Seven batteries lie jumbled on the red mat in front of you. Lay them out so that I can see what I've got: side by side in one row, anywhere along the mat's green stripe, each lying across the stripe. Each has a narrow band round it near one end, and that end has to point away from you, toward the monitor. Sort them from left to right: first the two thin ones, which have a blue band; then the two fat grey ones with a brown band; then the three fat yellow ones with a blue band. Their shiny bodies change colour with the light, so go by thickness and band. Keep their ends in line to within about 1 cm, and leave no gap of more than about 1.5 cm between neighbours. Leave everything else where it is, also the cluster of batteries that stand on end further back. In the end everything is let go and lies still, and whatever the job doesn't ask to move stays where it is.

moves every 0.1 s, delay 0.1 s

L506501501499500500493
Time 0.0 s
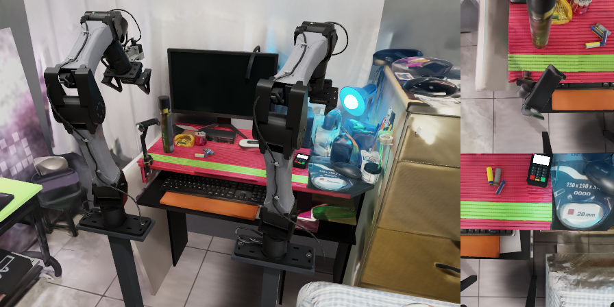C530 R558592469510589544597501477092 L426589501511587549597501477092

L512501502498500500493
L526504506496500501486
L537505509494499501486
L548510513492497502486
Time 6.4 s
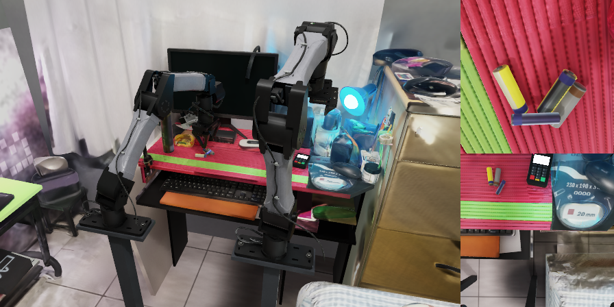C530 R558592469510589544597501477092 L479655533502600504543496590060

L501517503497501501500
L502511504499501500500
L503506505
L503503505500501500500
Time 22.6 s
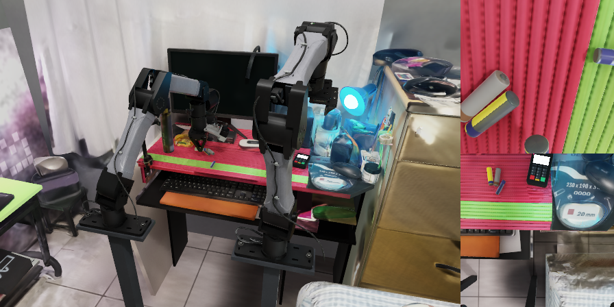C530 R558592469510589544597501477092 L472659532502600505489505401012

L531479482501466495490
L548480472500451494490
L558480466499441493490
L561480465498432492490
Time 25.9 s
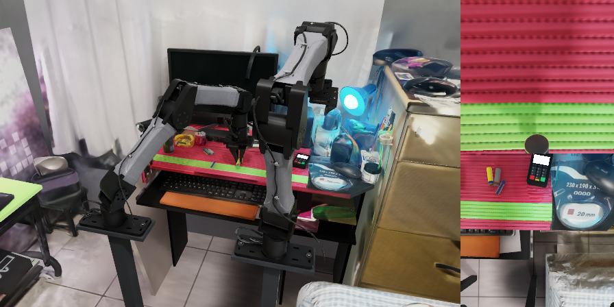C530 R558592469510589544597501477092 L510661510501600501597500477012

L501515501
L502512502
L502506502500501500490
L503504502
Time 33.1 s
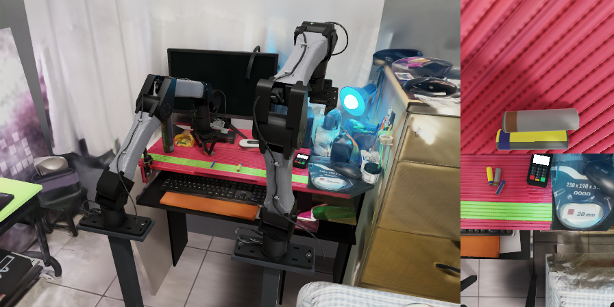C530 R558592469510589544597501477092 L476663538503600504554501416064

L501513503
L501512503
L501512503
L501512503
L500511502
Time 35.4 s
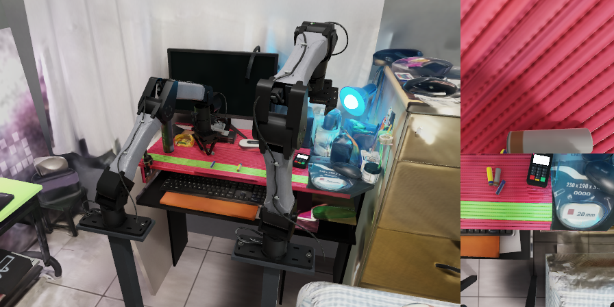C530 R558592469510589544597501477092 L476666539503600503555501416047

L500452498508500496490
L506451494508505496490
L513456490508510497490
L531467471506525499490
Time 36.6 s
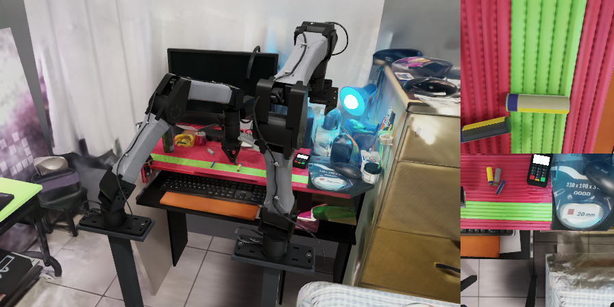C530 R558592469510589544597501477092 L504659511504600502481503402024

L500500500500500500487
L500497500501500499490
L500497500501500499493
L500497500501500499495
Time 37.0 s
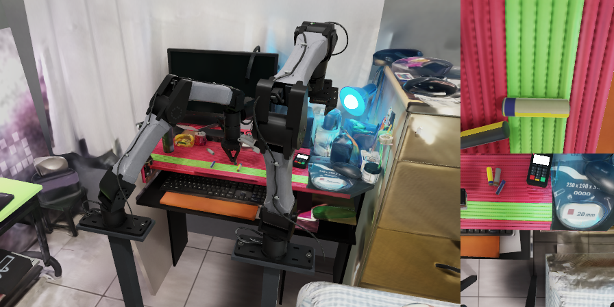C530 R558592469510589544597501477092 L504660511503600501480502402002

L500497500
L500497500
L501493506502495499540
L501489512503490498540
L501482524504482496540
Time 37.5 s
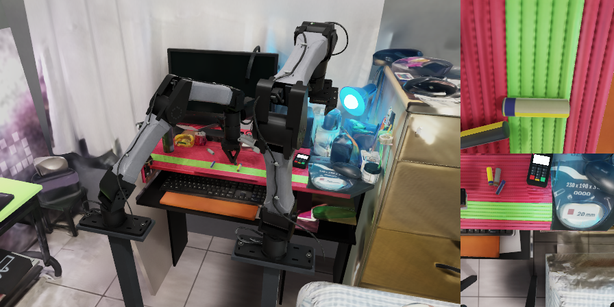C530 R558592469510589544597501477092 L504660511503600502481502402027

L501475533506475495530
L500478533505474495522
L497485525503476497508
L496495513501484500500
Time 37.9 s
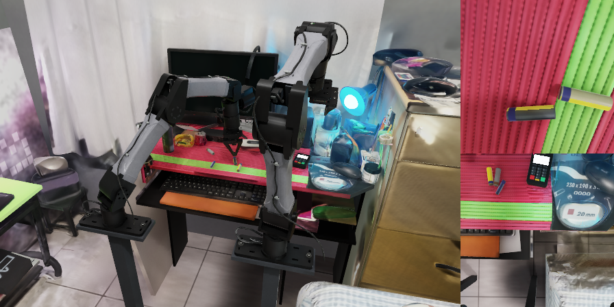C530 R558592469510589544597501477092 L506652521510599509501509400068

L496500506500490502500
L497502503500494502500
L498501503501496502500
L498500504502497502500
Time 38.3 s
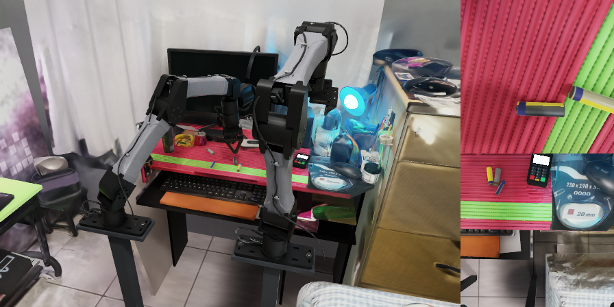C530 R558592469510589544597501477092 L505651522510599509511508401068

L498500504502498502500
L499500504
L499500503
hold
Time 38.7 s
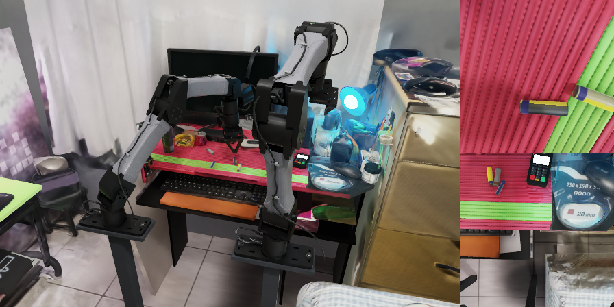C530 R558592469510589544597501477092 L505651523509599510512509401068

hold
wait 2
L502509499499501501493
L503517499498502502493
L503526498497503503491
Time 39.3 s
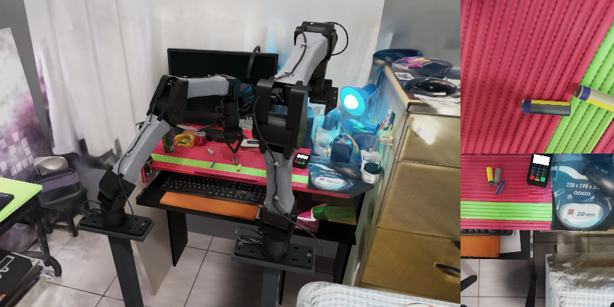C530 R558592469510589544597501477092 L505652523508599510513509401064

L503530498496503503494
L503526499497503503500
L504521500498503502500
L504514501
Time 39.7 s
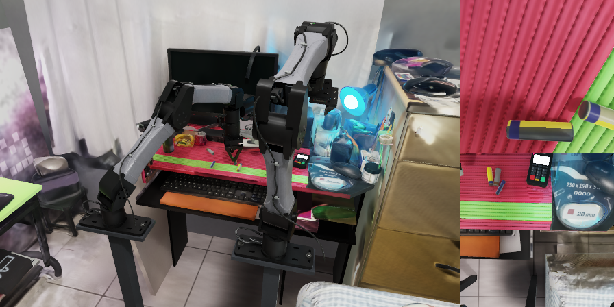C530 R558592469510589544597501477092 L504662522503600505512504401057

L503509500499502500500
L504506501
L504505501
L504504499
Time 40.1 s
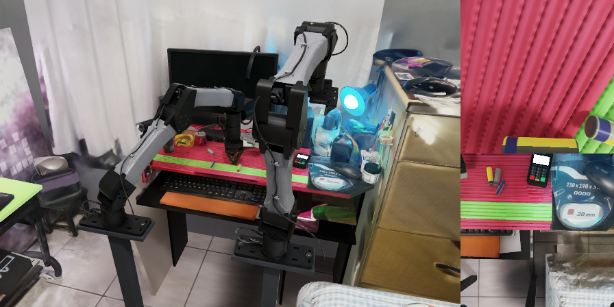C530 R558592469510589544597501477092 L504665522502600504512503401057

L503502499
L503501500
L503501500
L503501500
L503501500
L502502500
L502502501
hold
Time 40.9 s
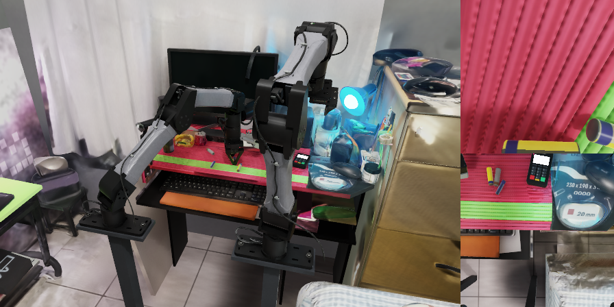C530 R558592469510589544597501477092 L505665523502600504512504401057

hold
hold
hold
L499501499
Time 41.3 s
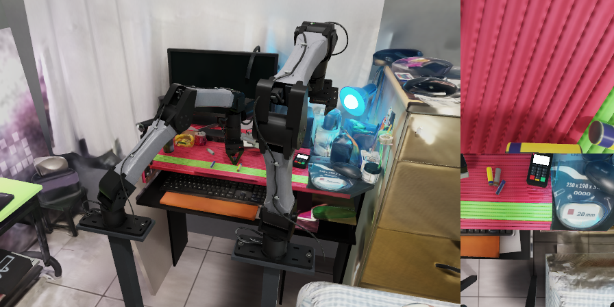C530 R558592469510589544597501477092 L505665523503600504511504401057

L499501498
L499504498
L499506498
L499505499
L500502500
hold
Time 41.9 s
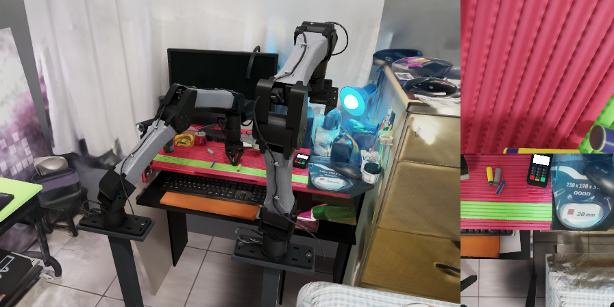C530 R558592469510589544597501477092 L505667523502600504511504401057

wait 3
L500500499500500500493
L500500499500500500493
L500500500500500500486
L499500500500500500486
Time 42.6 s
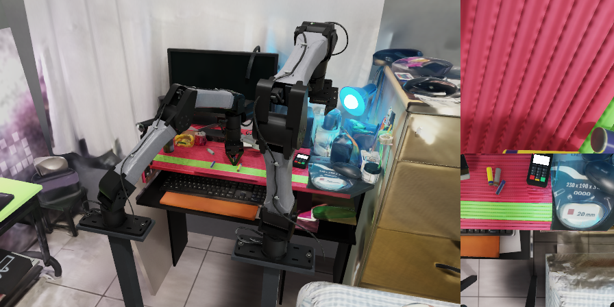C530 R558592469510589544597501477092 L505667523502600504511504401049

L499500499500500500486
L500500499500500500493
L500500499500500501493
L499484500502500499493
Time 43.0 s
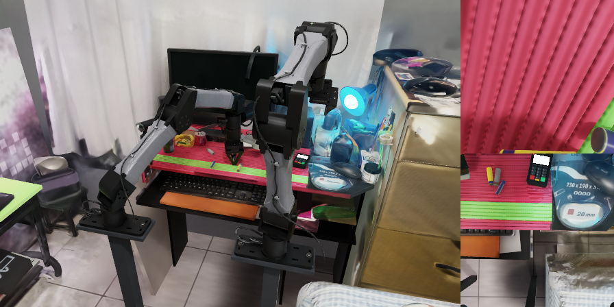C530 R558592469510589544597501477092 L505667523502600504511504401047

L500469500504500496490
L500460500505500495490
L501451501506500494490
L503449500507504494490
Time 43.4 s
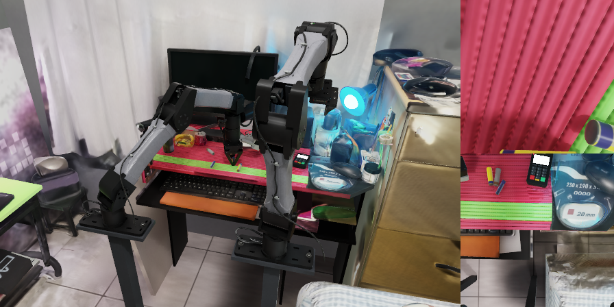C530 R558592469510589544597501477092 L504666522502600504511504401047

L503451495507507494490
L500463483505517498490
L501475474503525500490
L505486474502528501490
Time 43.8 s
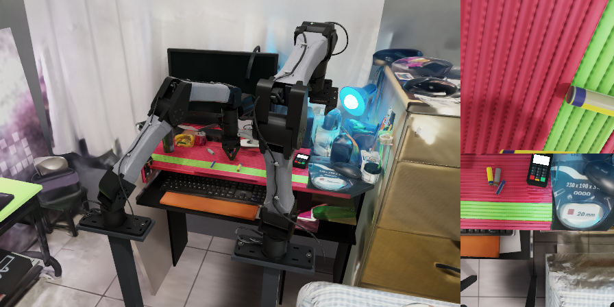C530 R558592469510589544597501477092 L502660519503600505503505400047

L507492477501526500490
L508492489502518499490
L507490497502511498490
L508484503504506496490
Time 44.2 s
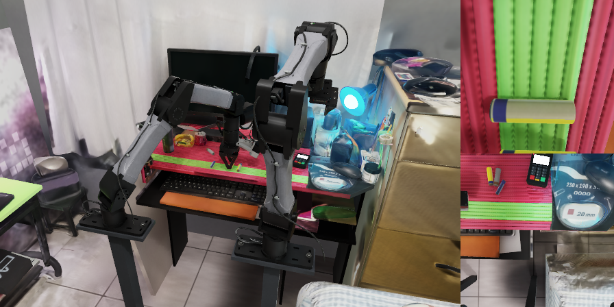C530 R558592469510589544597501477092 L502664511499600501481500402047

L507484503503503496490
L507484502503502497490
L506484501503502497490
L505484501503501497490
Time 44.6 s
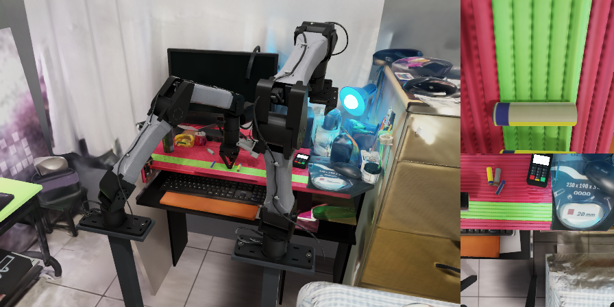C530 R558592469510589544597501477092 L502664512500600502477501403047

L505484501503501497490
L505484501502501497490
L505485501502501497490
L504486501502501497490
L503488501
L502493501
hold
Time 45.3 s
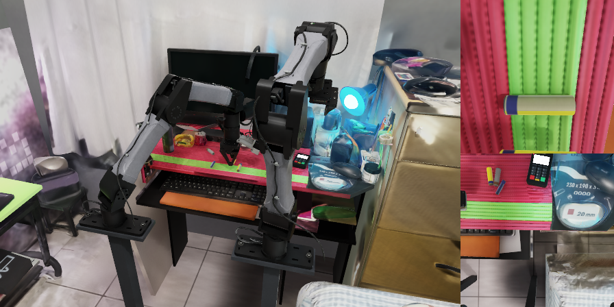C530 R558592469510589544597501477092 L503660512502600504476504403047

hold
hold
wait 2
L500502499
L500502499
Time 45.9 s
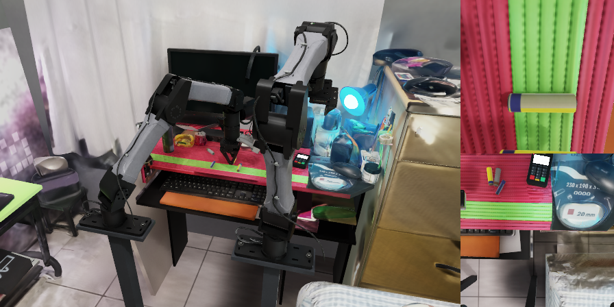C530 R558592469510589544597501477092 L504660512503600504476505403047

L500503499
L500503499
L500503499
L499503499
L499507498499500502490
L499511498498500502490
L499517498497500503490
L499522498496500504490
L498525497496500505490
L496526495495500505490
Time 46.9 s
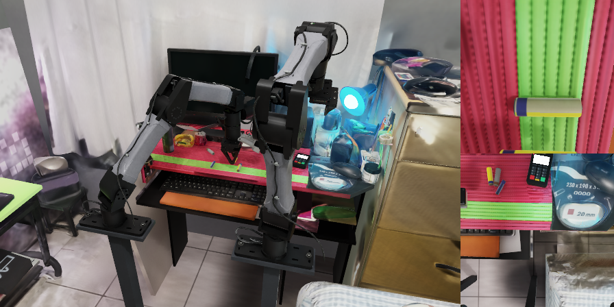C530 R558592469510589544597501477092 L505660513503600504476505403047

L495522495496500505490
L496518495497500504490
L496516496497500504490
L497515496497500504490
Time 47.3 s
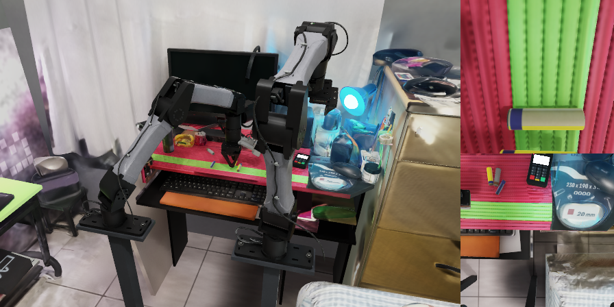C530 R558592469510589544597501477092 L504663513502600503476503403047

L497515496497500504490
L496515495497500504490
L495515495497500504490
L496513495498500503490
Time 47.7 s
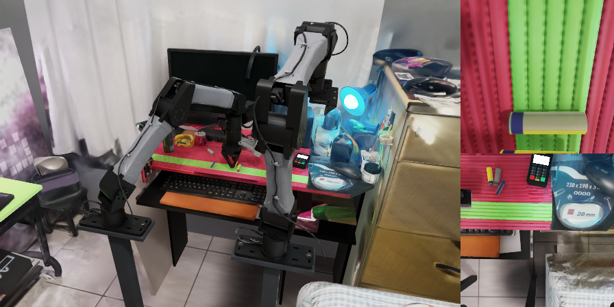C530 R558592469510589544597501477092 L505664513501600502476502403047

L496509497
L497504498
L497504498
L497503498
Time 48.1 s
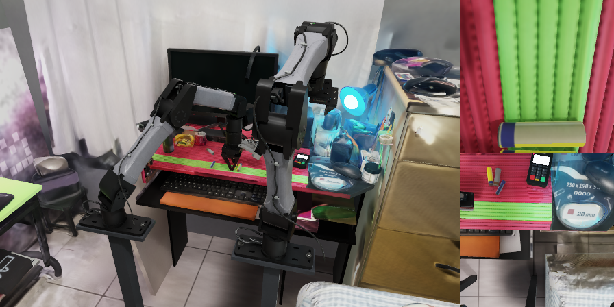C530 R558592469510589544597501477092 L504666512500600501476501403047

L498502499
hold
hold
L499501500500500500514
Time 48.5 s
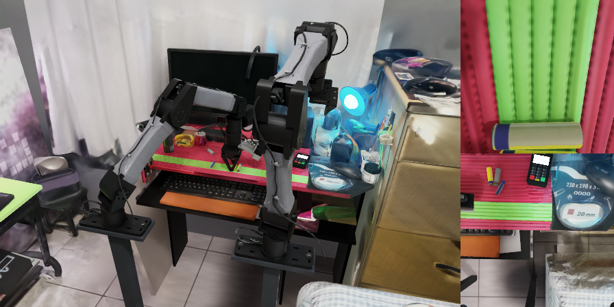C530 R558592469510589544597501477092 L504667512499600500476500403047

L499501500500500500514
L500500501500500500510
L501498503
L501498503
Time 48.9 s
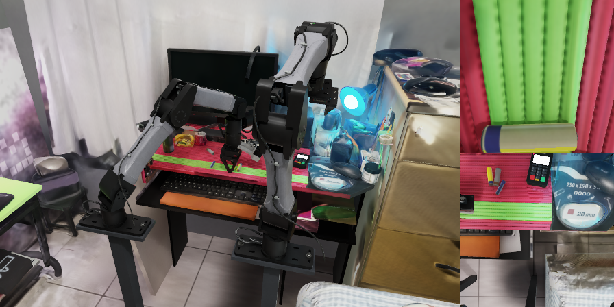C530 R558592469510589544597501477092 L503667511498600499476499403059

L501498503
L502483503503499497500
L502467503506499495500
L502458503507500493500
L503450504508500492500
L500451512509495491500
L495459518507489492500
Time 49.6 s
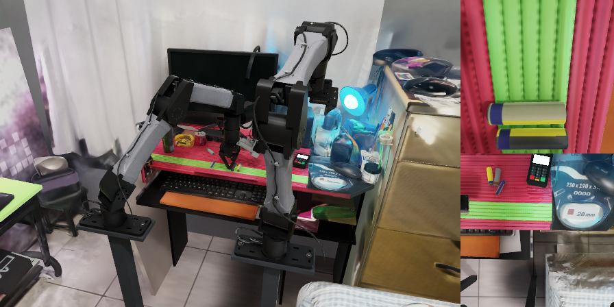C530 R558592469510589544597501477092 L503662511501600502476502403059

L477471535505473493507
L462479553504457494507
L450480569504445492500
L447480576504439491500
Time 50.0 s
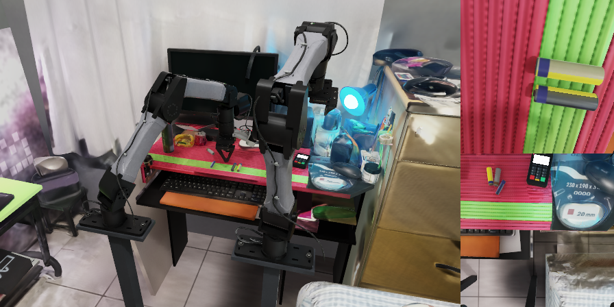C530 R558592469510589544597501477092 L496657519504600506500506400065

L458486562503447493500
L468495545500456495500
L482501521497472498500
L492501507497484499500
